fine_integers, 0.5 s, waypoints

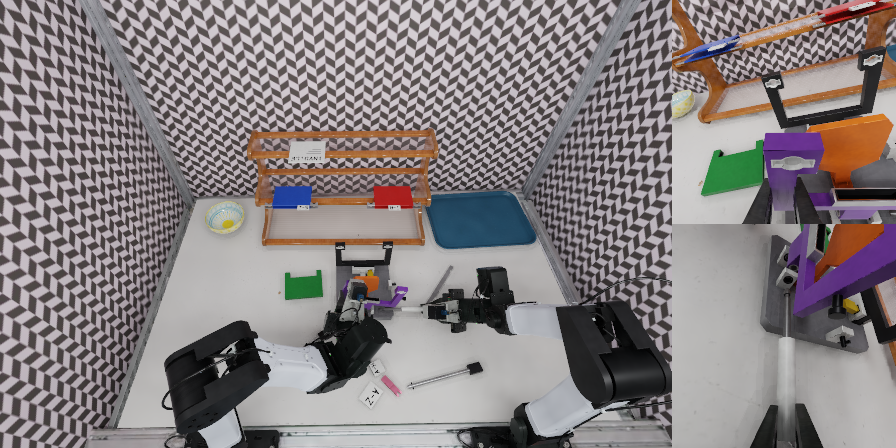R 297 -152 36, 32 76 -56, 87 -1 49, 14. L 295 56 118, 97 5 -25, -1 -97 -24, 16. Camera -104 64 875, 64 1 -77, -1 -100 -2
29706,-15228,3551,-15976,-20153,-13156,1350,29519,5592,11835,-23328,2314,-18032,1576

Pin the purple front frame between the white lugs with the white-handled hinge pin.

29700,-15232,3541,-16009,-20154,-13217,0,29657,5319,11827,-23510,2041,-18130,0
